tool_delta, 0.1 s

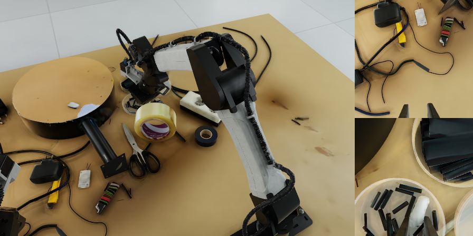R -113 673 682, -32 91 28, 67 0 74, 15. L -285 506 203, 6 86 50, 99 -1 -11, 20. Camera 691, 1 75 67, 100 -1 0

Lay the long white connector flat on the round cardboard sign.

R519500471499506499493 L500500500500500500501
